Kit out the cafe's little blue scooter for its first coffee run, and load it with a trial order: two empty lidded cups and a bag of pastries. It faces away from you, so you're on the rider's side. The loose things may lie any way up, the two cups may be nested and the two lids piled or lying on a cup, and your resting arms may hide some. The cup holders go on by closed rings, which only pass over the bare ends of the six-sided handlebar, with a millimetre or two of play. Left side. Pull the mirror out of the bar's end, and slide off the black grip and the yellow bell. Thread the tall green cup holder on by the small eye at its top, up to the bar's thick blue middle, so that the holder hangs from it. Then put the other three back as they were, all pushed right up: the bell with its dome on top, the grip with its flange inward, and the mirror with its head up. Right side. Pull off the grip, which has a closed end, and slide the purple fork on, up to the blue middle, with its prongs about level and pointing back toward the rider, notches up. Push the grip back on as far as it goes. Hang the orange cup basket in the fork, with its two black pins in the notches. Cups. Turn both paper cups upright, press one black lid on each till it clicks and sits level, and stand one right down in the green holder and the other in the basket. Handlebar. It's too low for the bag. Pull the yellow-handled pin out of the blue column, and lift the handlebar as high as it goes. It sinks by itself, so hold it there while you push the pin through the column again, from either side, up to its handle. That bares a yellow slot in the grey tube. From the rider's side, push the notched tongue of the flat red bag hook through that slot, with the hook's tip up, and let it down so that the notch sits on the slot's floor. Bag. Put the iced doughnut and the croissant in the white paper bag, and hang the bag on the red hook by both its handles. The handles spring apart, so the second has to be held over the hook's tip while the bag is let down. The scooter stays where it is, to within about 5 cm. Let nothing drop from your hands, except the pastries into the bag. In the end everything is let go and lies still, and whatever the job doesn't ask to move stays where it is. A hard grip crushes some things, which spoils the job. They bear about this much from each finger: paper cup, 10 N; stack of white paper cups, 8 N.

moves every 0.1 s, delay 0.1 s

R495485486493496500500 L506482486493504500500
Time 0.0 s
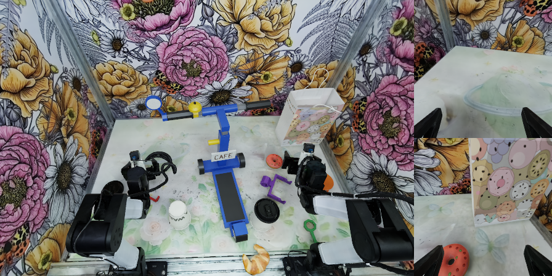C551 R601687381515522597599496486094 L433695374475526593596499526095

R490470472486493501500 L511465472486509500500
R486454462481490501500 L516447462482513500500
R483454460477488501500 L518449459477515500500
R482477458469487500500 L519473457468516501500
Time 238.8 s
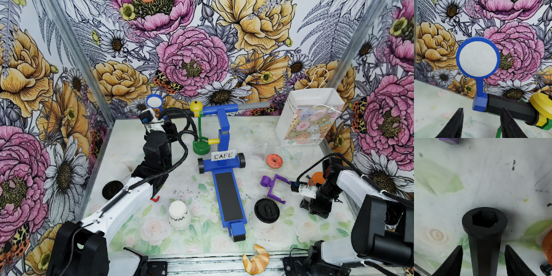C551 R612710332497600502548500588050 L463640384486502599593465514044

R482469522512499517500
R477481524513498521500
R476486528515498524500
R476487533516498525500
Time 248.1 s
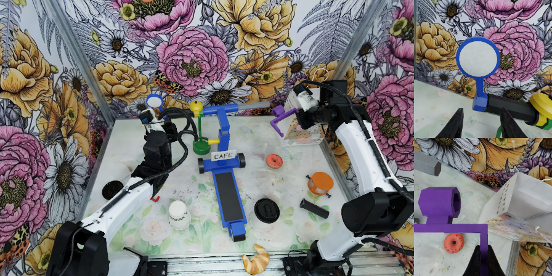C551 R591643398498567574589468531008 L463640384486502599593465514044

R506496514500520493493
R507504506499515494493
R507503507501511495493
R503499510503509495493
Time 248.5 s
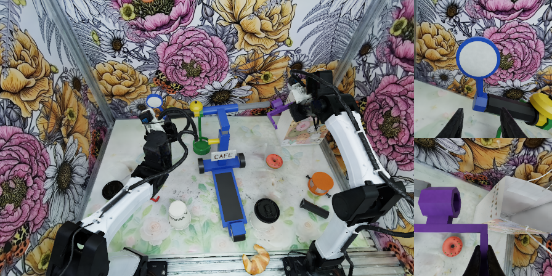C551 R589642399509569572591465521008 L463640384486502599593465514044

R501498512504507496493
R500497513504507496493
R500497513504506496493
R502498512503506497493
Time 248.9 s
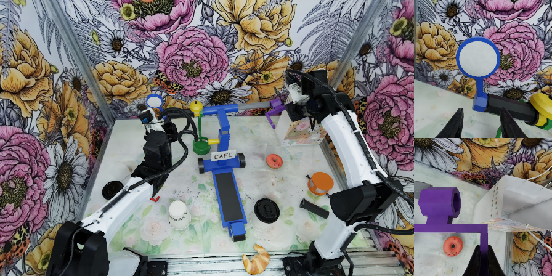C551 R588641399513568572591463518008 L463640384486502599593465514044

R503500512503505497493
R503500512503504498493
R504501512503504497493
R504501512503503497493
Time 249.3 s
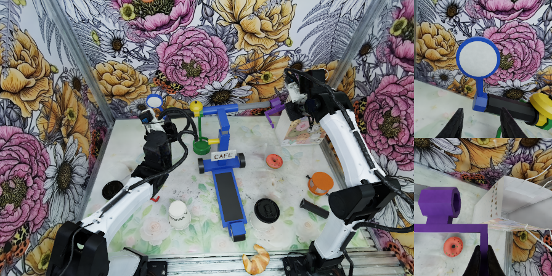C551 R587641399514568572591463517008 L463640384486502599593465514044

R504500512503503497493
R504499511503503498493
R503496509504502499493
R502493506504501499493
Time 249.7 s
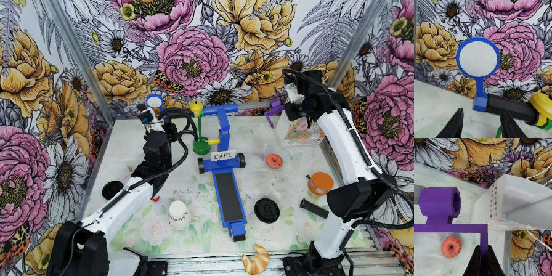C551 R588643401517568571591461516008 L463640384486502599593465514044

R501493503504501500493
R500496501
R500498500
hold
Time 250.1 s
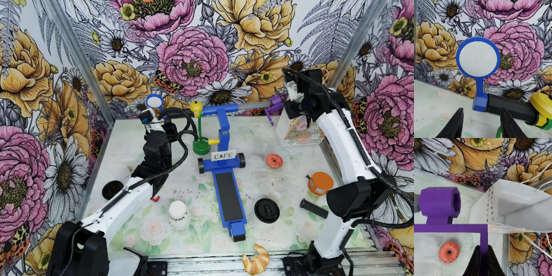C551 R588641403518565574591461513008 L463640384486502599593465514044

R500501497
R500501497
R500501497
R500501497
R500501497
R500500497
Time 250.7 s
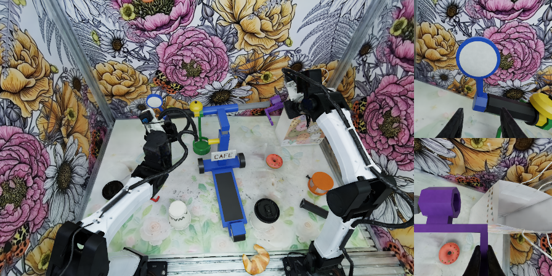C551 R588642403518566573591461513008 L463640384486502599593465514044

R500498498
R500497498
R500498498
hold
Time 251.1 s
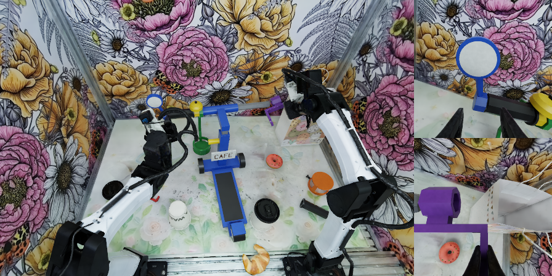C551 R588641402518565574591461513008 L463640384486502599593465514044

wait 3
R500502500
R500501499
R501500498501500500493
R498500498
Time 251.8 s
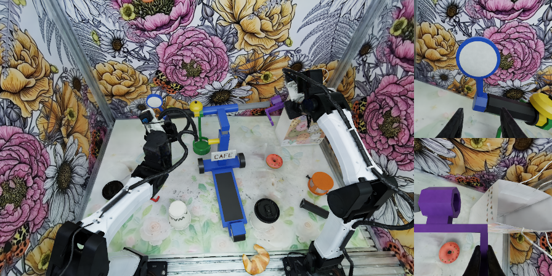C551 R588641402518565574591461513008 L463640384486502599593465514044

R494498498
R494494502
R493494501
R494494501
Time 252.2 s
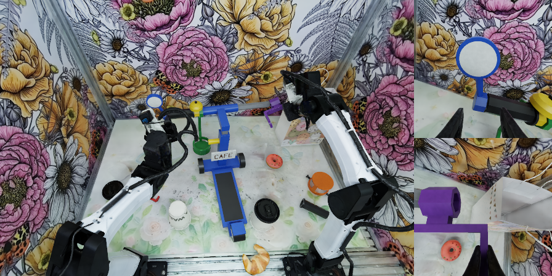C551 R587642401517566573591461514008 L463640384486502599593465514044

R494494501
R495494502
R496495502
R497495502
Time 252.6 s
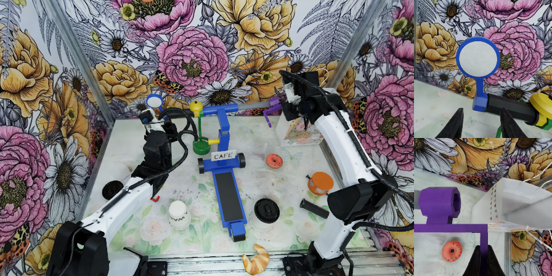C551 R586642401518565573591461513008 L463640384486502599593465514044

R498495501
R498495501
R498495501
R499495501
R499496501
R500496501
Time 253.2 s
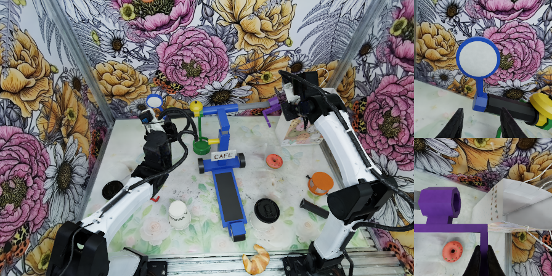C551 R586641401518565574591461513008 L463640384486502599593465514044

R500497501
R500498501
hold
hold
